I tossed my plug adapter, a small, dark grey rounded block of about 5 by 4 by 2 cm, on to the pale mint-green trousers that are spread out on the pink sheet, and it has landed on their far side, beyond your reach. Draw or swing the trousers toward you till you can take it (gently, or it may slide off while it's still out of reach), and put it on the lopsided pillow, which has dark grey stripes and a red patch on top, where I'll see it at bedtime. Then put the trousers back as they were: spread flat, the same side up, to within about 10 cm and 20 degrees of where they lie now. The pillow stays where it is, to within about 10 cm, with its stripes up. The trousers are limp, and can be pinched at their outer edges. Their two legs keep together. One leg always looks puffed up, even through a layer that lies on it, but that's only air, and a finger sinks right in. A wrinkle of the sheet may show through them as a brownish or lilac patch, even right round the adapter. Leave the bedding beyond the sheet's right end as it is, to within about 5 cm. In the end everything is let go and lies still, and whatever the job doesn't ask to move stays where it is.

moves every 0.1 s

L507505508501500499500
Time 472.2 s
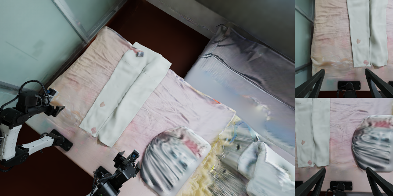C580 R475724202525588541581504442094 L364727282527589536581500441094

L514511515502499498500
L524519527504499497493
L532523536506498496493
L541526548509497495491
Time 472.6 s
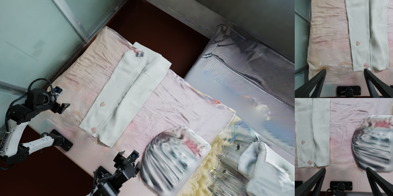C580 R475724202525588541581504442094 L371735287528589536580498440087

L547528556512496493494
L552529563514495492490
L555529567515495491493
L556527570517494490491
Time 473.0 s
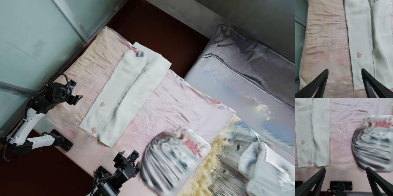C580 R475724202525588541581504442094 L385748303531585542581499441075

L557526570517494490494
L556526569517495490490
L557525569517495490493
L557522569518495489490
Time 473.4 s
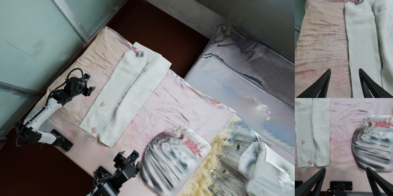C580 R475724202525588541581504442094 L400764321534580549583500444064

L559516570519495488493
L560510570520495487491
L559508569519495487494
L553507562517495488493
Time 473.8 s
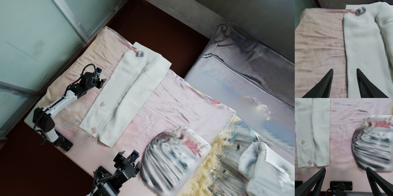C580 R475724202525588541581504442094 L417776339538572559584501446053

L547506555516495490495
L538503545514496491495
L533500538512496492500
L523494526509497493500
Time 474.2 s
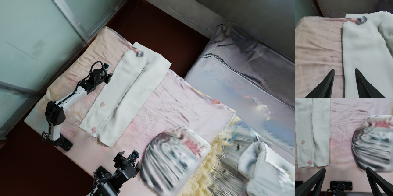C580 R475724202525588541581504442094 L427782351540564565585501447048

L515490517507497495500
L510488510506498496500
L509487509506498496500
L509489508505498496500
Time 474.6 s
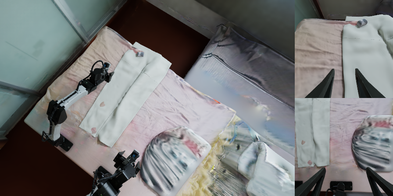C580 R475724202525588541581504442094 L428781353540562567586501448048

L508490507505498497500
L507492506504499497500
L504497504
L501501502
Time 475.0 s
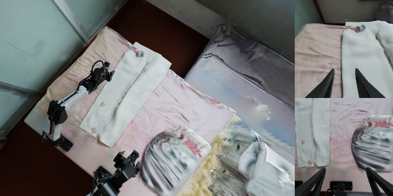C580 R475724202525588541581504442094 L430779355541559570586500449048

L500502501
hold
hold
hold
L502503504
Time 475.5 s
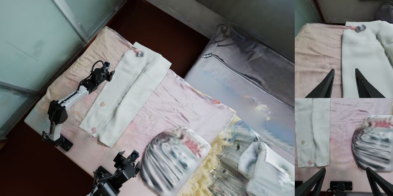C580 R475724202525588541581504442094 L430779355541559570586500449048

L505507509
L509514516
L510521519
L510528520497500502500
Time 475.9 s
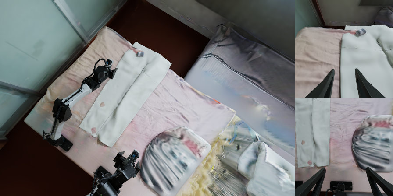C580 R475724202525588541581504442094 L435780362543554572586500449048

L508532519496500504500
L504534514495500504500
L500535510494500505500
L496533503493500505500
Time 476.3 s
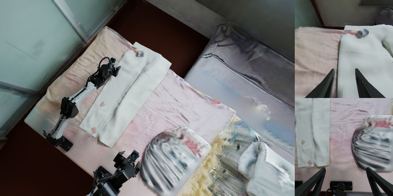C580 R475724202525588541581504442094 L440786367543553573586499449048

L495529500494500505500
L493525497494500505500
L493520497495500504500
L493515497496500504500
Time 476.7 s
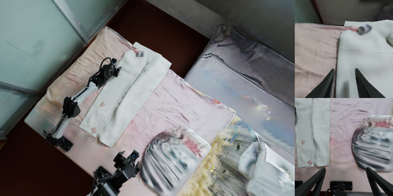C580 R475724202525588541581504442094 L440792368543555572586500449048

L493513497496500503500
L493512497496500503494
L493513497496500503494
L493513497496500503490
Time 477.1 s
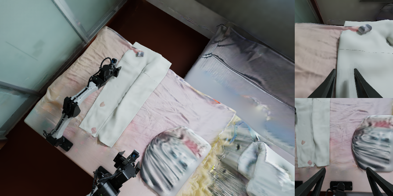C580 R475724202525588541581504442094 L440792368543555572586500449041

L493513497496500503493
L494513496496501503483
L494513496496501503486
L495512496496501503492
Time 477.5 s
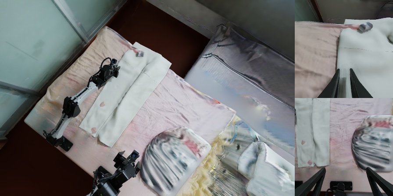C580 R475724202525588541581504442094 L440794367542557571586500449023

L496508498497501502500
L497503500
L498501501
L498500502500500500477
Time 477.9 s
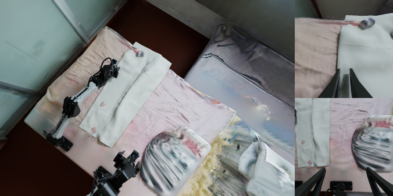C580 R475724202525588541581504442094 L438795367541559570586500449016

L499499501501500500477
L501499501501500500492
hold
L502498500
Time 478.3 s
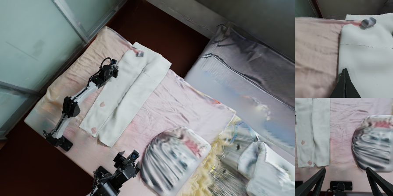C580 R475724202525588541581504442094 L438796367540559570586500450000

L502498500
L502498500
L502498500
L502498500
L502498500
L502498500
L502498500
L502498500
L502498500
L501498501
hold
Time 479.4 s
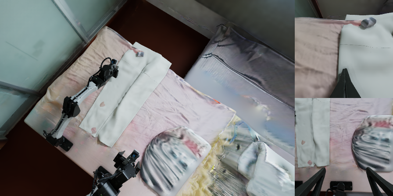C580 R475724202525588541581504442094 L438796367541559570586500449000

hold
hold
hold
hold
